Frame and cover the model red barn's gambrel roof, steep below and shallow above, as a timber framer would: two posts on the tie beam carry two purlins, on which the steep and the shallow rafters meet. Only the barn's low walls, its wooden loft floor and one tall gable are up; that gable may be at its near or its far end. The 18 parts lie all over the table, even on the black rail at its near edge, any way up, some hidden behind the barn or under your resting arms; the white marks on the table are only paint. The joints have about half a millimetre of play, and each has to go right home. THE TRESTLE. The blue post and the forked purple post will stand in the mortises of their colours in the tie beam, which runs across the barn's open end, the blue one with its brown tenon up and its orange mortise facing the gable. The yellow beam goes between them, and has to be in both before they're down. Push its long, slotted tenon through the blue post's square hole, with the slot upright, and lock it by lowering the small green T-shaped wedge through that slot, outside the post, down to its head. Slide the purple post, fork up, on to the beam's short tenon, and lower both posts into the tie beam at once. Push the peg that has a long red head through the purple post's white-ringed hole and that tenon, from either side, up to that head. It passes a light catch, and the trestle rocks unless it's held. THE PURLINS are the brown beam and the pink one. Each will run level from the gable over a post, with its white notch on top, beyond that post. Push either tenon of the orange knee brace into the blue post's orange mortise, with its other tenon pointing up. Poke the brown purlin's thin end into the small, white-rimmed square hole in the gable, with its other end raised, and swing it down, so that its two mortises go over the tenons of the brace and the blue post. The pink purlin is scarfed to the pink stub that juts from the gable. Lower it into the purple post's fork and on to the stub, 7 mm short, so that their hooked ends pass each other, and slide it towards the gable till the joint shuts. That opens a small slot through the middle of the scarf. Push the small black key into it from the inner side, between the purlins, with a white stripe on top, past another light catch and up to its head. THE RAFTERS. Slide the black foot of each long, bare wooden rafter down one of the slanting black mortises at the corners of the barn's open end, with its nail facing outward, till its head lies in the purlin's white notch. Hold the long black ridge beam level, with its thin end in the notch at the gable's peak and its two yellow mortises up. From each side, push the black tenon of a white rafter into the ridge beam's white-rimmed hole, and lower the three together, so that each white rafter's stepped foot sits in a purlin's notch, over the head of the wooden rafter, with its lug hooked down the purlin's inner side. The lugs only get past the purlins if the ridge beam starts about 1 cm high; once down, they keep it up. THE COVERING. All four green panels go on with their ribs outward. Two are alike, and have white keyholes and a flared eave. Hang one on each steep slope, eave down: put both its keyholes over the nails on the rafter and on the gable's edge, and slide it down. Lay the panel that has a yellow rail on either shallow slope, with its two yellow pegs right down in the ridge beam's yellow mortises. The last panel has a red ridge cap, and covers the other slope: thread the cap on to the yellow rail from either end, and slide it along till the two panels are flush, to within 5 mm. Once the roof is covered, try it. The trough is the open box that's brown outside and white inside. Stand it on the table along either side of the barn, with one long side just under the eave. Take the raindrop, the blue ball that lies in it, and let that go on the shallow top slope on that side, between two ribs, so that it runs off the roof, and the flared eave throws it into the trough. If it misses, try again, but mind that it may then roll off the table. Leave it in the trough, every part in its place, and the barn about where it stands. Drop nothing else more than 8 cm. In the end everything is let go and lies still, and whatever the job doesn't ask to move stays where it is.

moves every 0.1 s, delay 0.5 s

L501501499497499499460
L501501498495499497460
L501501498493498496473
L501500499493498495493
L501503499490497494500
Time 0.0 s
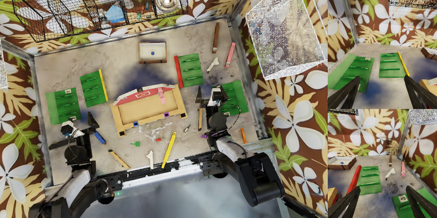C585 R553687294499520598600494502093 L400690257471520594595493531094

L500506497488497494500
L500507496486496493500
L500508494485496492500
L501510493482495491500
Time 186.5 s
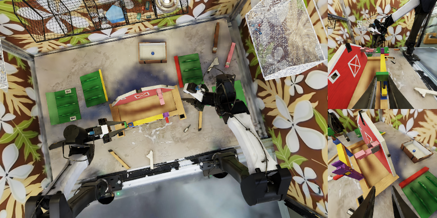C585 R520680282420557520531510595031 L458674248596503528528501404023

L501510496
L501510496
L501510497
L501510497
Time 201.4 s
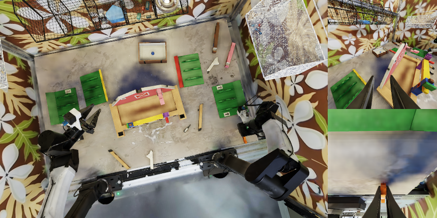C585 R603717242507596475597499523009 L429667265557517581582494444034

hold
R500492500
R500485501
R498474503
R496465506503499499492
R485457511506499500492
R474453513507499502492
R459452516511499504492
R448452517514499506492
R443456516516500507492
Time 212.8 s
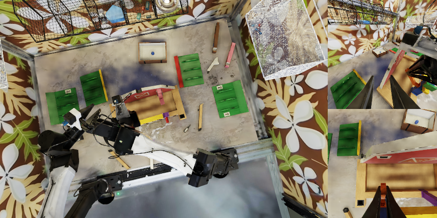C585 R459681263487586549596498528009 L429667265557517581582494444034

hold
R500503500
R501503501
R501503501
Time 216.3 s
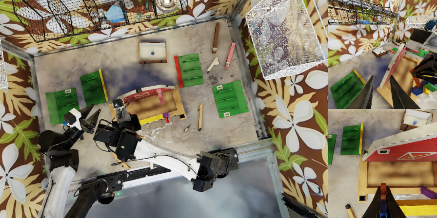C585 R460679260485585550596500528009 L429667265557517581582494444034

R500499501
R499499502501500501492
R499499502501500501514
R500499502501500500513
R500499502501500500510
R498495506503501502500
R497494507503501502500
R497494507503501502500
R497494507503501502500
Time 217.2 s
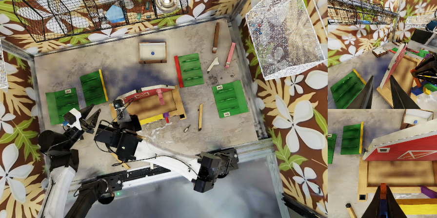C585 R460679259486586549596500528015 L429667265557517581582494444034

R497494507503501502500
R497495506503501502500
R497495506503501502500
R498495506503501502500
R498496505
R499497503
R499497501
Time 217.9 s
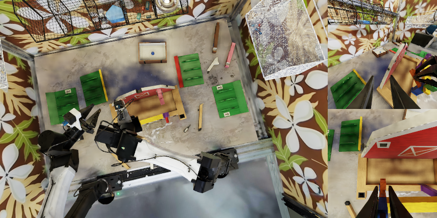C585 R460680258486587548596499529021 L429667265557517581582494444034

R500498500
hold
hold
R502489495
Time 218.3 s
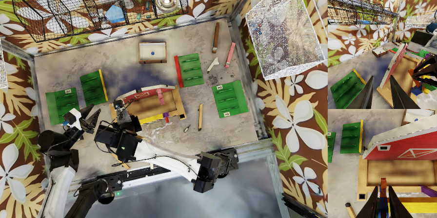C585 R460679259485586549596500528021 L429667265557517581582494444034

R504480489
R513471491501502500500
R521465492503504500500
R532466500505507500500
R539469509506509500500
R543477514507510499500
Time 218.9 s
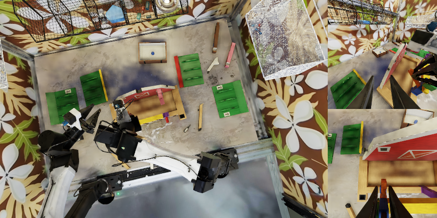C585 R460679259485585550596500528021 L429667265557517581582494444034

R546485518507511498500
R546489521507512497500
R545488521507511498500
R531491514506508499500
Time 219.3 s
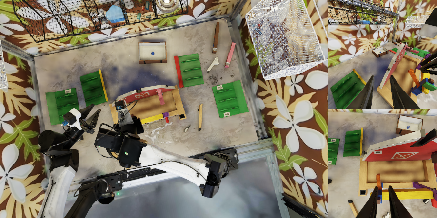C585 R464669258485583554597501526021 L429667265557517581582494444034

R531490515506508500500
R532490517507509500500
R538491521508510500500
R530492517507508500500
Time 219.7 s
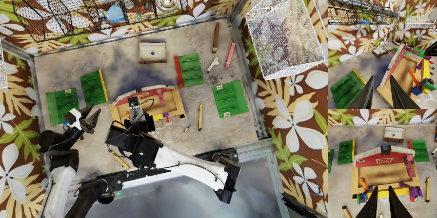C585 R477663264491579561599499516021 L429667265557517581582494444034

R529492517507508500500
R530493519508508500500
R536495522508509499500
R529495518507507499500
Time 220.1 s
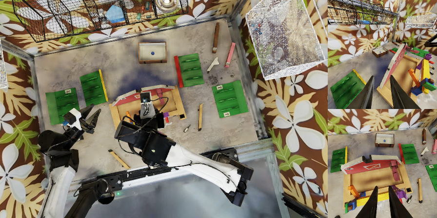C585 R487659269496575566600498508021 L429667265557517581582494444034

R528495520507507500500
R528497521507506500500
R534500525507507499500
R526499520506506499500
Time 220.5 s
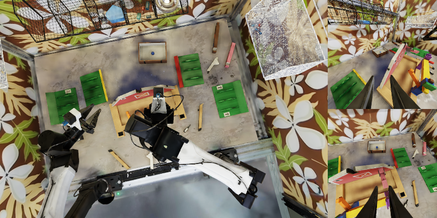C585 R497657275502570571600499499021 L429667265557517581582494444034

R524500521505502500500
R524503523
R530506526
R520504521
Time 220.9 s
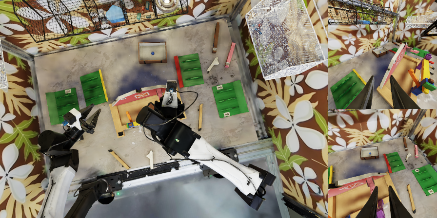C585 R507655281508565575599500490021 L429667265557517581582494444034

R513507520500496501500
R512511522499494501500
R519516527499495501500
R515512521499496502500
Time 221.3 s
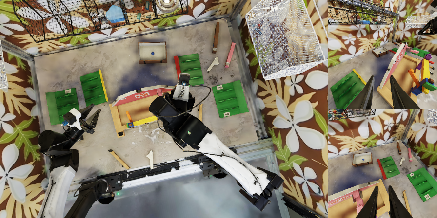C585 R517656289513561578599499484021 L429667265557517581582494444034

R510512521500494503500
R509513524500493503500
R515518528500494503500
R511514523500495502500
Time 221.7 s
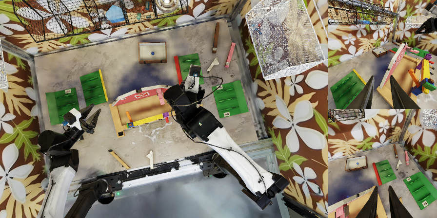C585 R526657296515561578598498482021 L429667265557517581582494444034

R506518524500494502528
R506524527499494502528
R511532532498494502514
R509529525498496501500
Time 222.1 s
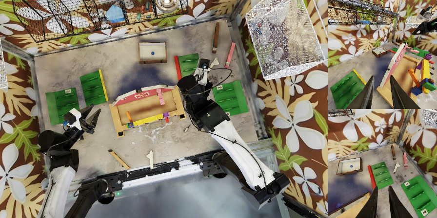C585 R534661303515561578598498482021 L429667265557517581582494444034

R506527525499495502500
R505526527500494502500
R510530533500494502500
R509528525499495502500
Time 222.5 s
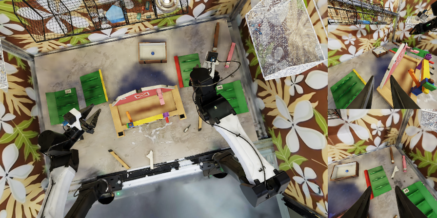C585 R541663311515560579598499482048 L429667265557517581582494444034

R507529525499495502500
R506528526500494502500
R509532532500495502500
R507526526500495502500
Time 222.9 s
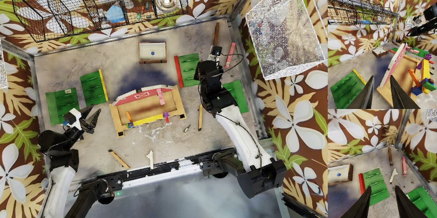C585 R546670318515561578598498482048 L429667265557517581582494444034

R506524527501495503500
R505518531503495503500
R504517532504495503500
R507518531503496503500
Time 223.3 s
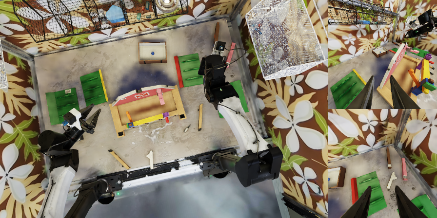C585 R552677326515561577598498483048 L429667265557517581582494444034

R505517528503495503500
R503514528503495503500
R503514527503495503500
R503516527503496503500
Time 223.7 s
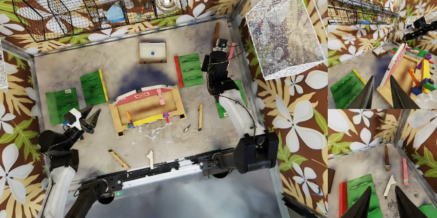C585 R557686332515563576598497483048 L429667265557517581582494444034

R504518527502496503500
R505519527502496502500
R505520526502496502500
R504518523502496502500
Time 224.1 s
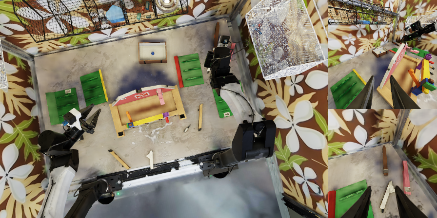C585 R561691339515563576599497483048 L429667265557517581582494444034

R503517521502496503500
R501515520502496503500
R500514519502496503500
R499513516502496502500
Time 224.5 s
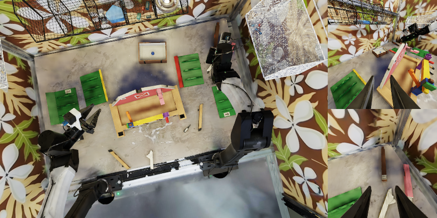C585 R565696345515563577599498483048 L429667265557517581582494444034

R498512514501496502500
R497513513501496502500
R496512514501496503500
R496514513501496503500
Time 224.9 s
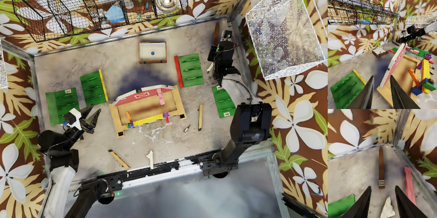C585 R568700350515562577599498483048 L429667265557517581582494444034

R496515512501497502500
R496513509501497502500
R496510508501497502500
R496507507501497502500
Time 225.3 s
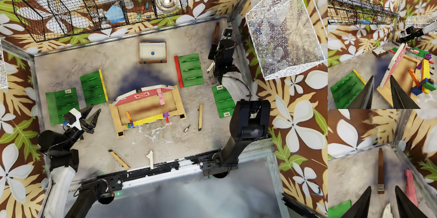C585 R569702352514562577599498484048 L429667265557517581582494444034

R496507507501497502500
R495507507501497502500
R496508506501497502500
R496507505501497502500
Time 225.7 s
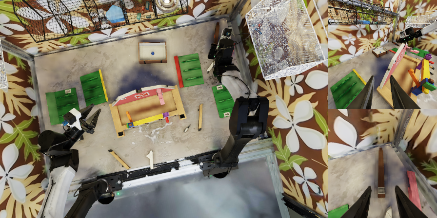C585 R569704354514562577599498484048 L429667265557517581582494444034

R497505503
R498501502
hold
hold
hold
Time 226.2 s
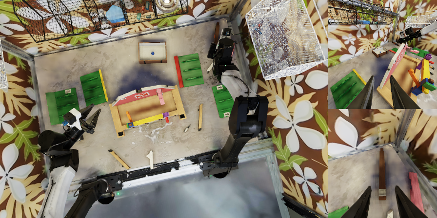C585 R568705355512562578599499485048 L429667265557517581582494444034

hold
hold
R502507504
R503514509
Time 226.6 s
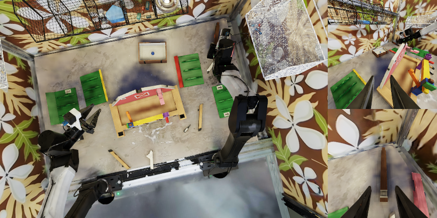C585 R567706355510561578599500487048 L429667265557517581582494444034

R504519512
R504522510
R503518507
R502511508
R501506508
R501504509
